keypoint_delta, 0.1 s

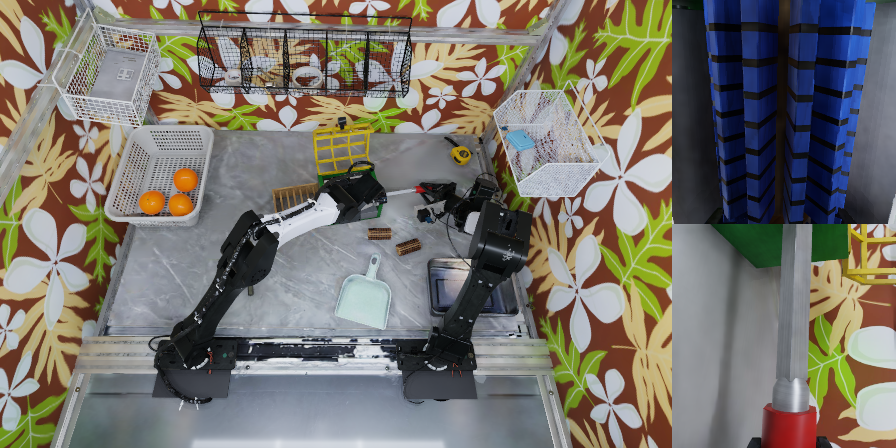R 288 910 639, -67 28 69, -9 -95 29, 24. L 47 909 590, -1 77 64, 14 64 -76, 48. Camera 981, 2 87 49, 100 -2 0

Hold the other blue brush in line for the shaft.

R481500495500496501501508498 L501501499494472533507527468
